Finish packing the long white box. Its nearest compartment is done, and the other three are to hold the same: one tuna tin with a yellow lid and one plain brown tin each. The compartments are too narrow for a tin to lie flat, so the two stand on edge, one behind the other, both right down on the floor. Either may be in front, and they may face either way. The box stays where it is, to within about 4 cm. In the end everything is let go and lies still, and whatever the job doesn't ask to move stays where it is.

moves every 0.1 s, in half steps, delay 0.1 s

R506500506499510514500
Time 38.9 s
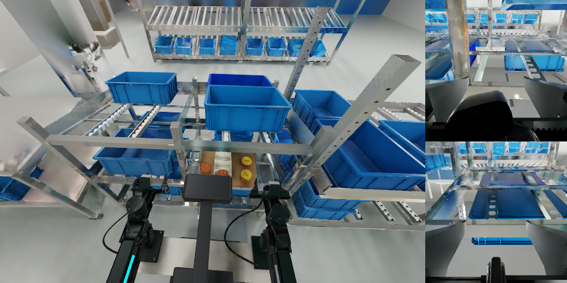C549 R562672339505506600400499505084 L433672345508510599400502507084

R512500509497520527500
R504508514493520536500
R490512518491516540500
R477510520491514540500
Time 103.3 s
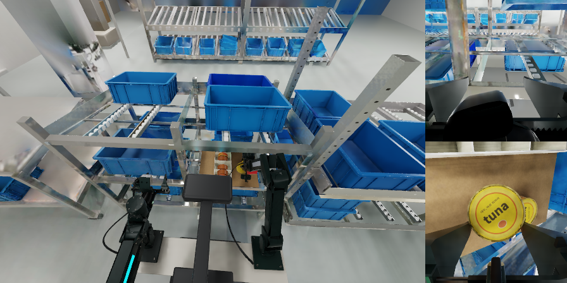C549 R552731388506587548508451587069 L433672345508510599400502507084

R491454547523476464490
R489452548522476462490
R486454548522476462490
R484454549522476462490
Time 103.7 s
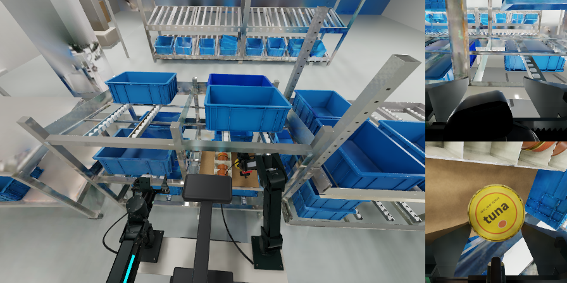C549 R549725395516580559483444581069 L433672345508510599400502507084

R484456549522476462490
R483458547522476462490
R480458549522476462490
R476458551520478463490
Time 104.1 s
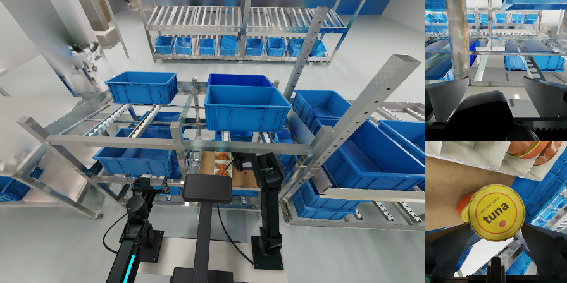C549 R545720402521569569458442570069 L433672345508510599400502507084

R474458550520478463490
R473460548522478462490
R470464548522476462490
R466466548522476462490
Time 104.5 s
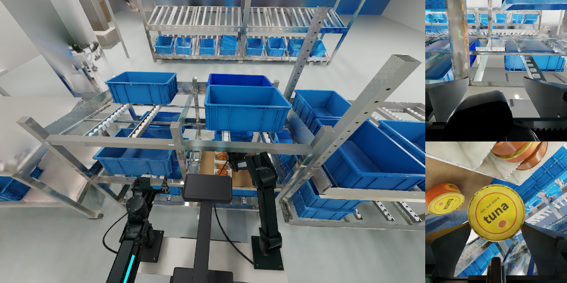C549 R540716410524557579436448557069 L433672345508510599400502507084

R464468549520476463490
R461468548520478463490
R463472547520478463490
R462476546520478463490
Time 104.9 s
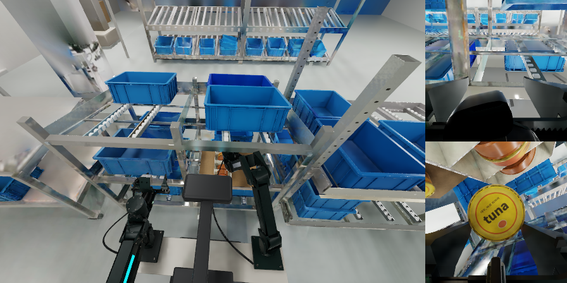C549 R533714417521545587418460541069 L433672345508510599400502507084

R460480547520476463490
R462480546521476465490
R475480533516484477490
R478482529514486480490
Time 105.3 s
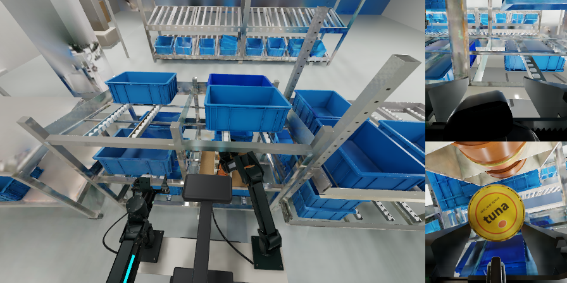C549 R526714424516533593406477525069 L433672345508510599400502507084

R477484532512486481490
R474486531512484481490
R481486523510488485490
R484486521511490487490
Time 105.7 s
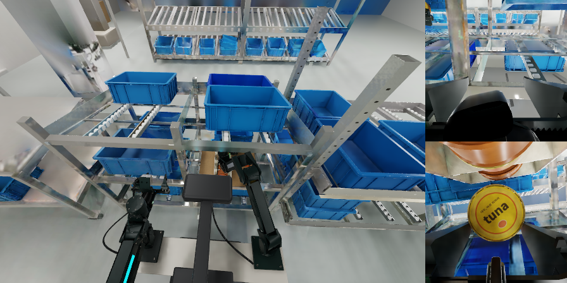C549 R523714429512529595402487516069 L433672345508510599400502507084

R487486521512490488490
R487488521509488488490
R491486519509490488490
R493484520512490488490
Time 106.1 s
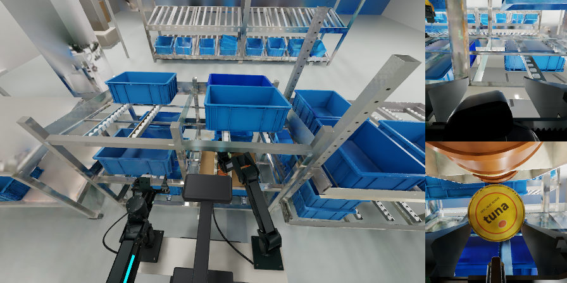C549 R520715431508526596401495510069 L433672345508510599400502507084

R495486519510492489490
R497484515509494495490
R499482510506498499490
R502484508507500500490
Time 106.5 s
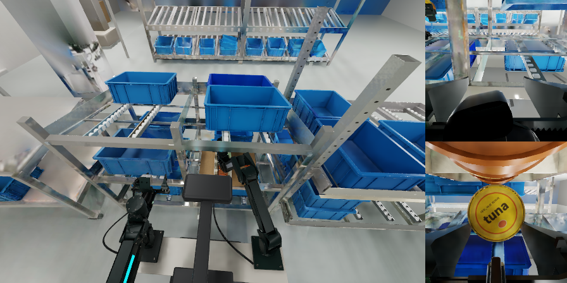C549 R519716433506524597400500506069 L433672345508510599400502507084

R502484508507500500490
R502484508507500500490
R502482508507500500490
R501486506
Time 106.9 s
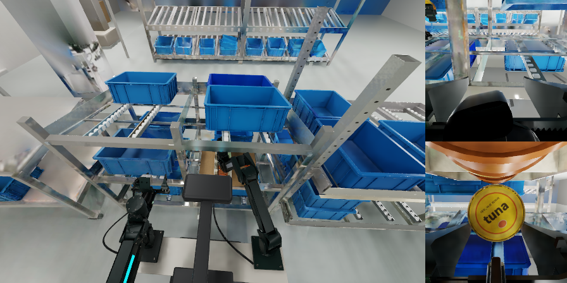C549 R519715433506523597400500506069 L433672345508510599400502507084

R501492502
R500496500
hold
hold
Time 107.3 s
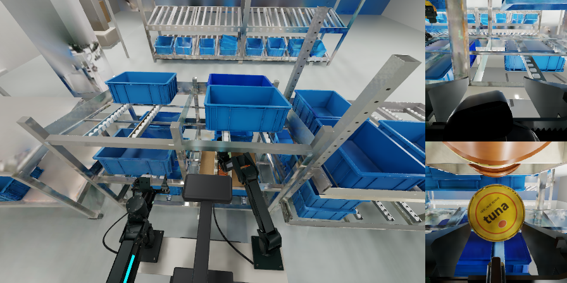C549 R519714434506521598400500506069 L433672345508510599400502507084

hold
R500518500
R500532500
R500534500
R500518496
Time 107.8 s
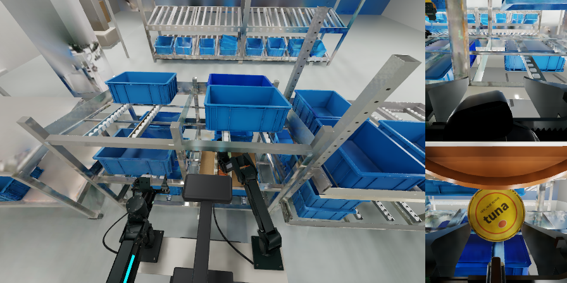C549 R519718434506521598400500506069 L433672345508510599400502507084

R499502494
R499500491
R497504488
R497506495496498500490
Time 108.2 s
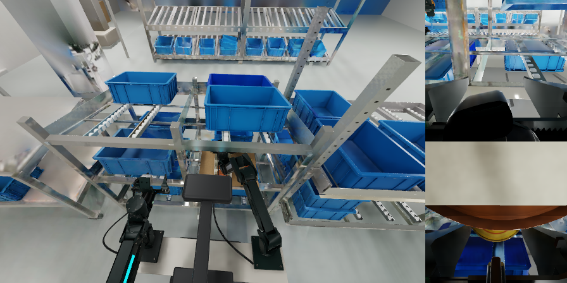C549 R520719433506521598400500506069 L433672345508510599400502507084

R496510500489498502490
R496516505485500502490
R497520506482500501490
R499518505485500502490
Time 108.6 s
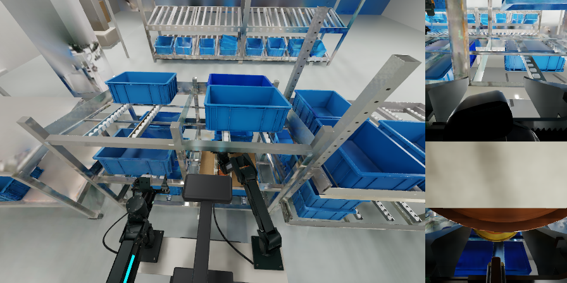C549 R520721433506526596400500506069 L433672345508510599400502507084

R499510503491500501490
R500504500
hold
hold
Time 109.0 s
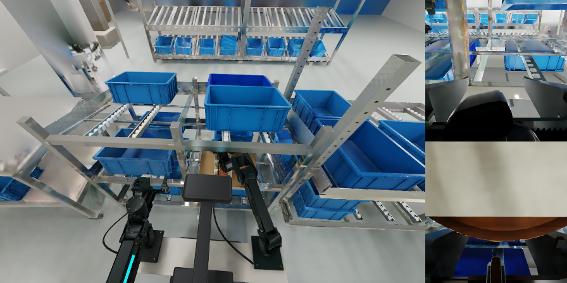C549 R520723433505530595400501505069 L433672345508510599400502507084

R498520504488500503490
R498538508478500501490
R500542507482500501490
R502540499489500502490
R502524496497500502514
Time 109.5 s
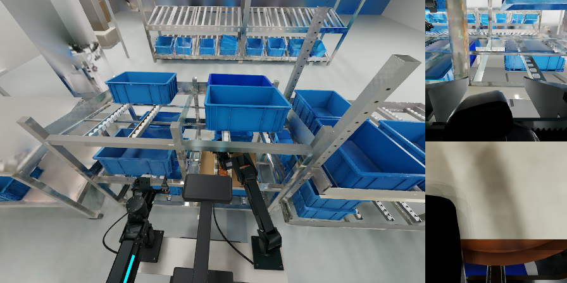C549 R519728435505538592400501505069 L433672345508510599400502507084

R502508499498500501509
R500502500500500500506
R500506500
R499506498
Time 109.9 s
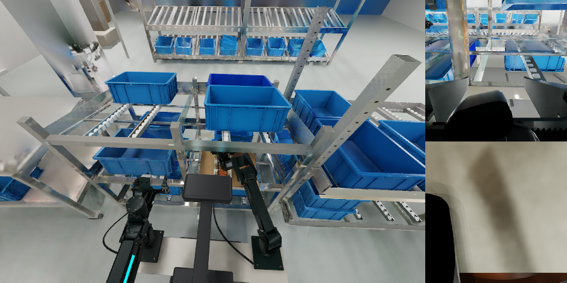C549 R519729435505539592400500505077 L433672345508510599400502507084

R501506497
R499486466
R498464437
R513462439498484501507
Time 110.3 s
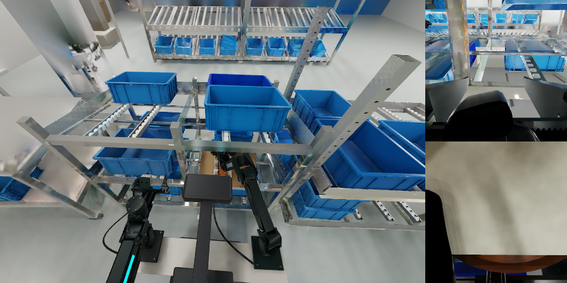C549 R520729430505541591400501505077 L433672345508510599400502507084

R531470454497468502507
R558494464492468498500
R570504469490476494500
R561502469491476496500
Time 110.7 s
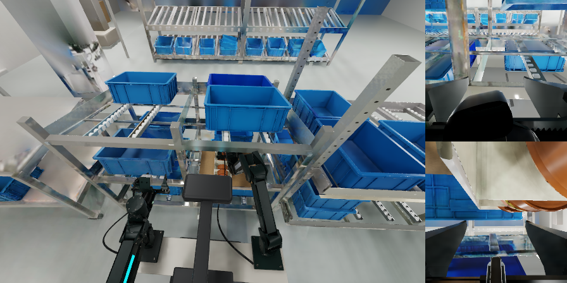C549 R528725421492545589400500491083 L433672345508510599400502507084

R536500479492480498500
R542502480494484497500
R549508473491482496500
R565514469488482495500
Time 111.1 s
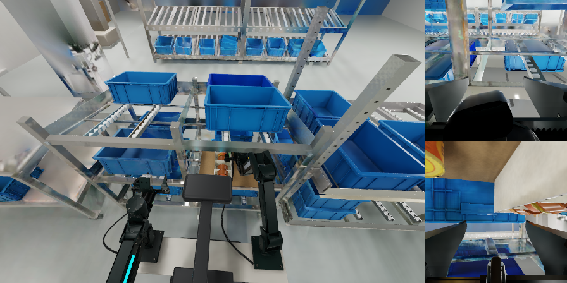C549 R538725417482549585402500479083 L433672345508510599400502507084

R547508477493486495500
R538516478494484497500
R542526473492482498500
R557532471489484497500
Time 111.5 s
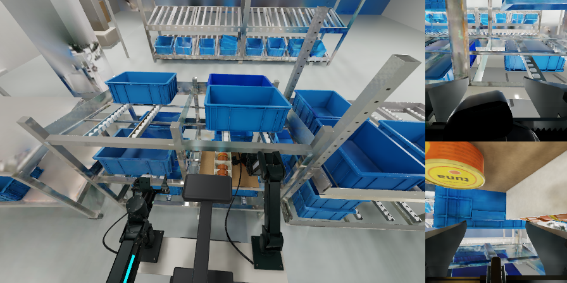C549 R548728413476553581404501471083 L433672345508510599400502507084

R543528475489486497500
R526528478489486497500
R518526483492484498500
R521524485495486499500
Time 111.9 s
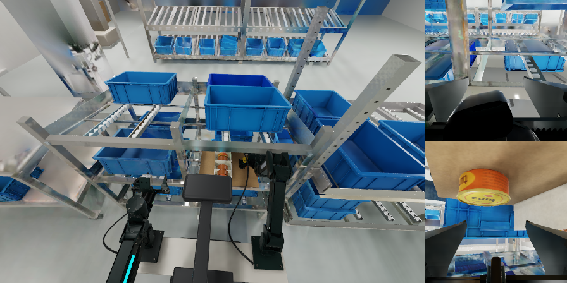C549 R557733410471558576407500464083 L433672345508510599400502507084

R517520485495488499500
R512516488495490499500
R507512491496492500500
R507512491496494500500
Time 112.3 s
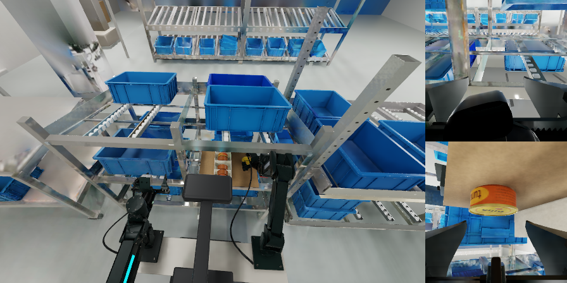C549 R561736408468561573409500459083 L433672345508510599400502507084

R508512490496494500500
R508512490496494500500
R508512490496494500500
R503508494497494499500
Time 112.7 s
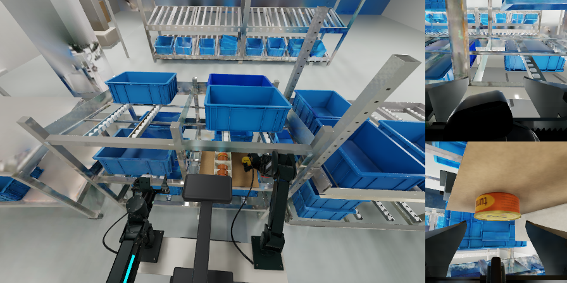C549 R563738407466562571410500457083 L433672345508510599400502507084

R497504495
R494502497
R495502496
R495502496
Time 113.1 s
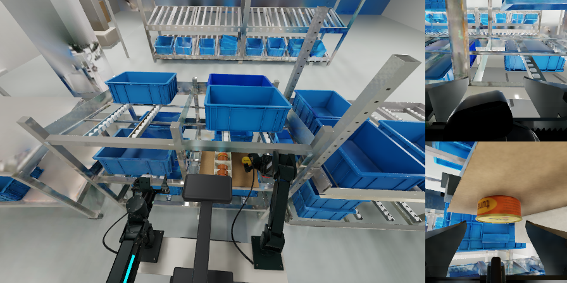C549 R564738407466563570410500456083 L433672345508510599400502507084

R495502496
R496502498
hold
hold
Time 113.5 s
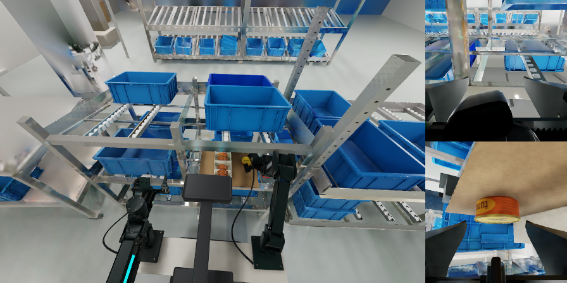C549 R563738406465563569411500455083 L433672345508510599400502507084

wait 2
R498508504
R495516507
R493520509
R493518511
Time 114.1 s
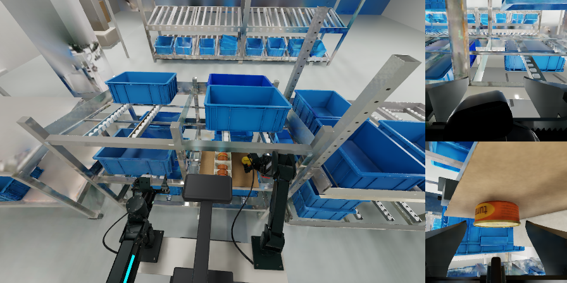C549 R563741407465563569411499455083 L433672345508510599400502507084

R495512512
R498506508
R500502507501502502463
R500500504501502502463
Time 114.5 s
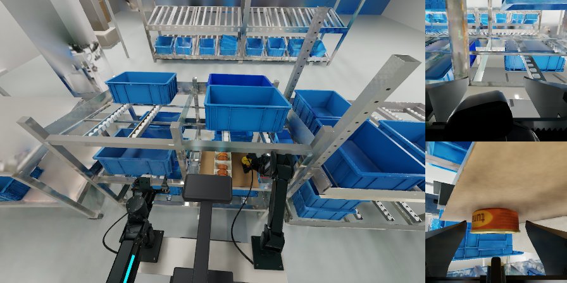C549 R562743408464563569411499454077 L433672345508510599400502507084

R501498502500502500477
R501498502500502500478
R501500502500502500478
R501498502500502500478
R501486502
R501474502
R500472500505494485490
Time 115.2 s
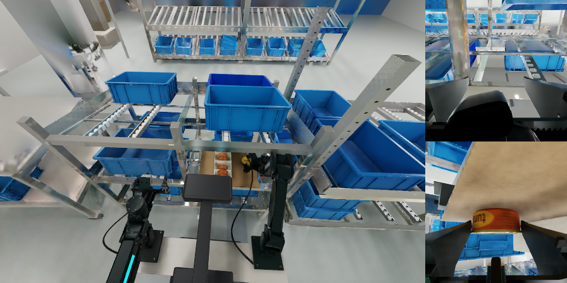C549 R562743408464564568411499455069 L433672345508510599400502507084

R498474501512484472490
R490476499514476464490
R486472496514474461490
R483468498514474461490
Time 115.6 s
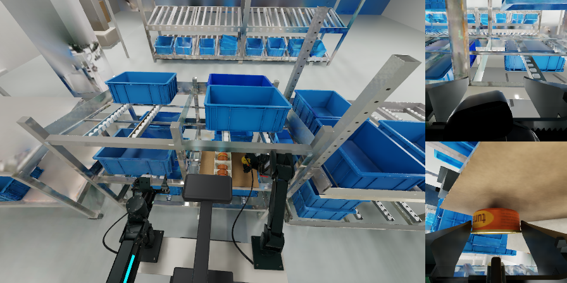C549 R561739407468566568416514447069 L433672345508510599400502507084

R481466499514474461490
R481466499513476460490
R481466499513476460490
R479466500514474461490
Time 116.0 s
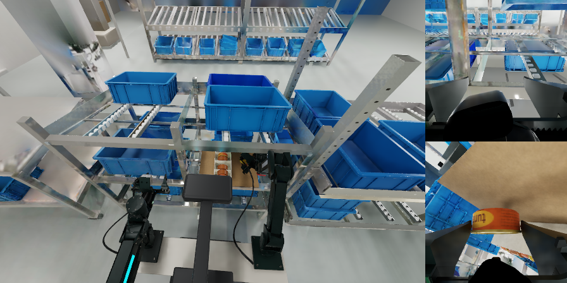C549 R557734406474568568432537437069 L433672345508510599400502507084

R478468499514474461490
R478466499514474461490
R478466499514474461490
R478464499514474461490
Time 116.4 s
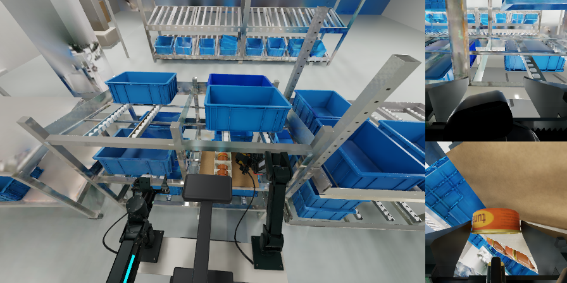C549 R553729406478569570453555431069 L433672345508510599400502507084

R478466499514476461490
R477466500514476461490
R477464500514476461490
R477464500516476460490
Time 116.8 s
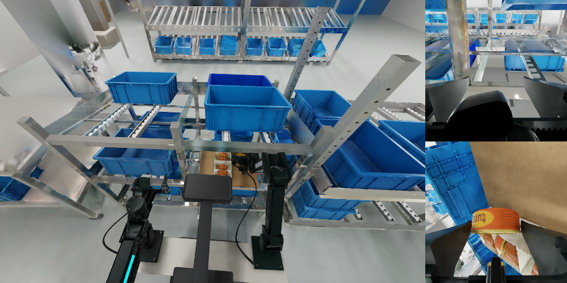C549 R548724405483568571479568430069 L433672345508510599400502507084

R477466500516474460490
R474468499516474463490
R475466501517476462490
R473466502517476462490
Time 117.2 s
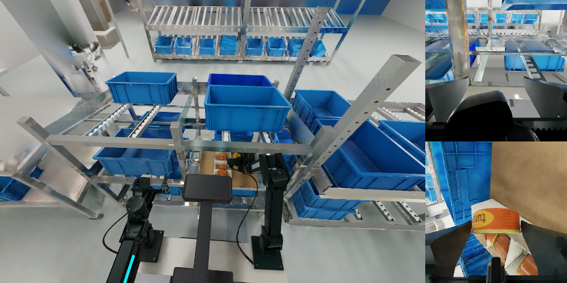C549 R543720404487566574507575434069 L433672345508510599400502507084

R472468500516476460490
R472470500514476461490
R471474498514476461490
R471478498514476461490
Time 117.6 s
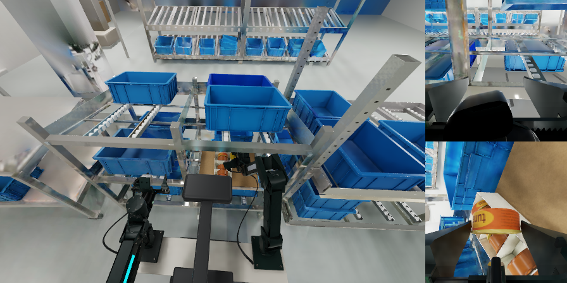C549 R537716403491564577535574443069 L433672345508510599400502507084

R470480497514476461490
R470482497513476462490
R468482498513476462490
R470484497512476461490
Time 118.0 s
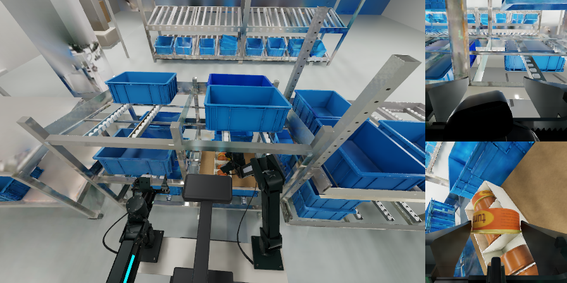C549 R531715401493561579560566454069 L433672345508510599400502507084

R469484495510474462490
R469488495507474461490
R471488494507476461490
R471490494505476460490
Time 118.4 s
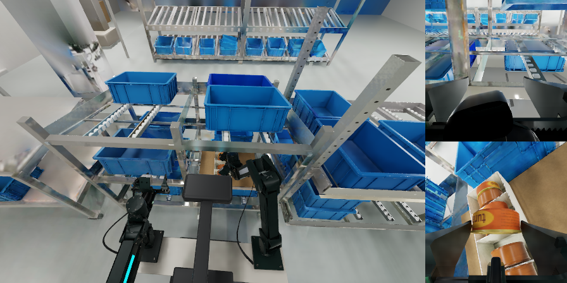C549 R525715399493560580580551469069 L433672345508510599400502507084

R475492494504476463490
R486492499503484473490
R488492500503488477490
R489492502501488478490
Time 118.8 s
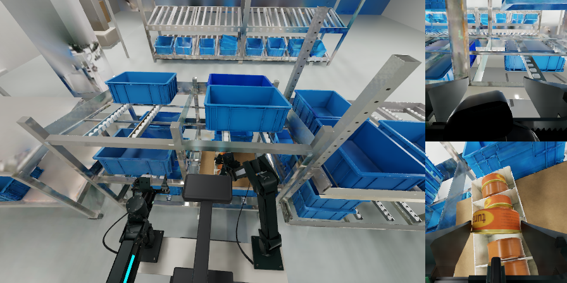C549 R520715397494561579592534481069 L433672345508510599400502507084

R486494499500486479490
R488494500501488481490
R488494500499486478490
R487492501497484471490
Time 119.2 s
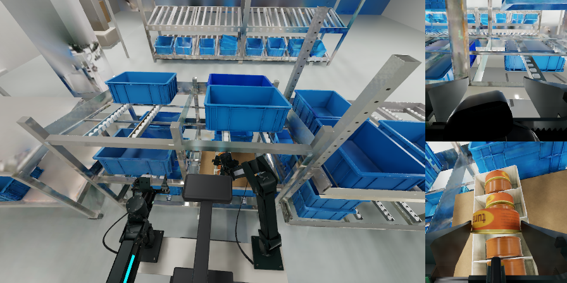C549 R518716396495563578597523488069 L433672345508510599400502507084

R489494502498484473490
R497494502500492484490
R502494503500498493490
R502494503
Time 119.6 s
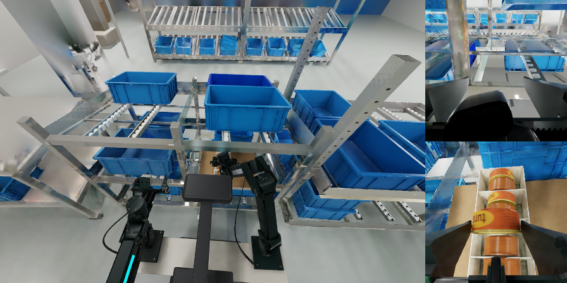C549 R516716396496565576599511496069 L433672345508510599400502507084

R502494503
R502494503
R502494503
R502494503
R501496502
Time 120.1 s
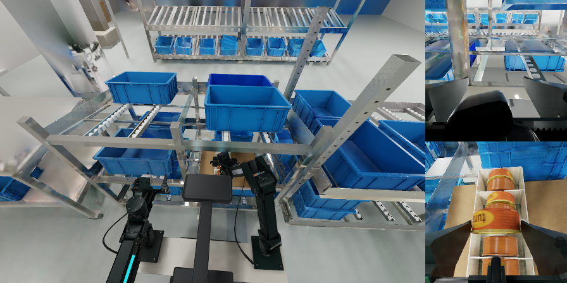C549 R516715396497565576599510496069 L433672345508510599400502507084

R501496502
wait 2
R500512504498500501490
R500524507494500501490
R500526504494500501490
